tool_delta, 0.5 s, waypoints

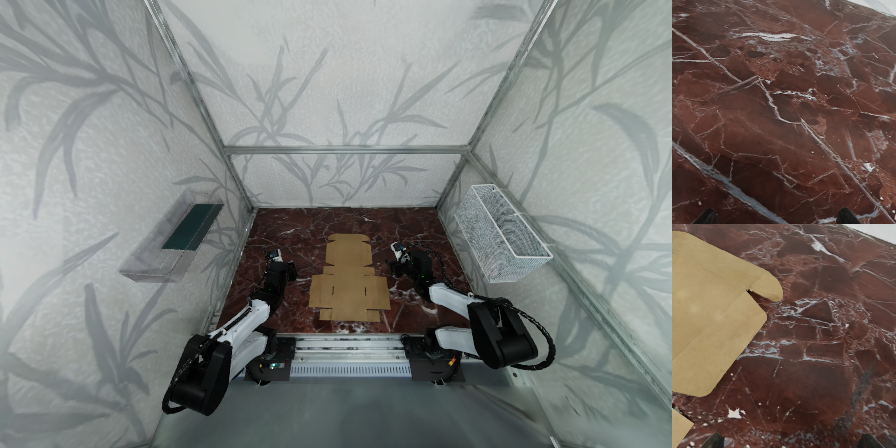R 257 787 456, -31 52 79, 89 -14 44, 61. L -226 781 417, -6 52 85, 96 -21 20, 57. Camera 878, 0 77 64, 100 1 0

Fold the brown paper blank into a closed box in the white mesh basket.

R505376479560480462499 L421558409480451450499
